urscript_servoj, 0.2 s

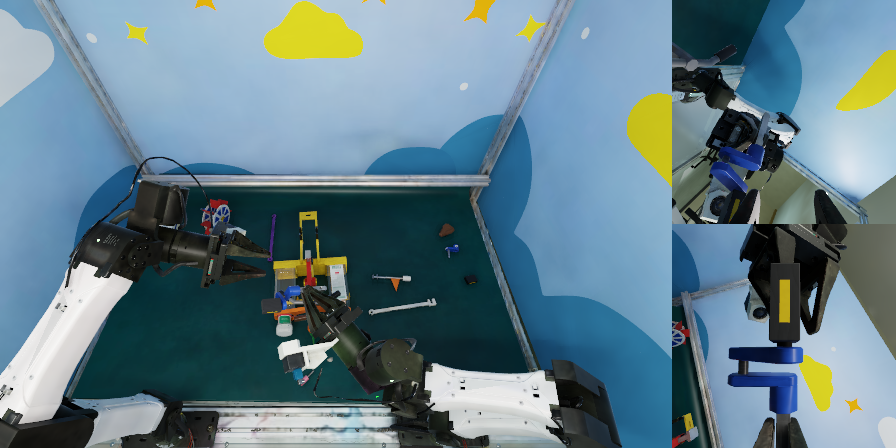R joints 77 56 28 49 32 -87, 169 -16 337, 72 64 28, -3 -37 93, 7. L joints -20 75 91 -63 65 -77, 204 67 384, -4 -95 -32, 52 -29 80, 34. Camera -99 -61 871, 63 -1 -78, -1 -100 0
servoj([1.3505, 0.9807, 0.4805, 0.8544, 0.5663, -1.5154]) # right
rq_move(234) # right
servoj([-0.3532, 1.3094, 1.5842, -1.0952, 1.1389, -1.3511]) # left
rq_move(160) # left

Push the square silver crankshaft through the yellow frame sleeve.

servoj([1.3082, 1.0588, 0.4884, 1.0924, 0.5840, -1.5915]) # right
rq_move(255) # right
servoj([-0.3494, 1.3148, 1.5915, -1.1155, 1.1716, -1.3564]) # left
